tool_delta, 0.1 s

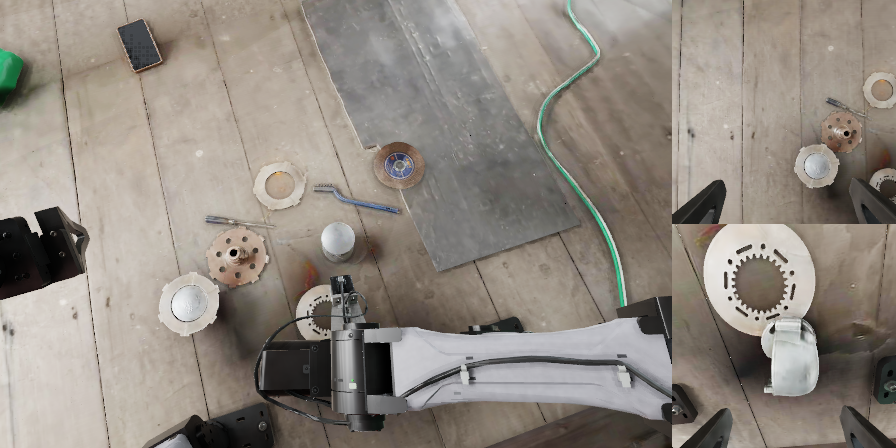R 20 603 -25, -2 100 0, 99 2 14, 79. L -327 398 97, -14 89 43, 95 0 31, 92. Camera 688, 0 95 30, 100 0 0

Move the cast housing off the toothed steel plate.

R497505503497499499499
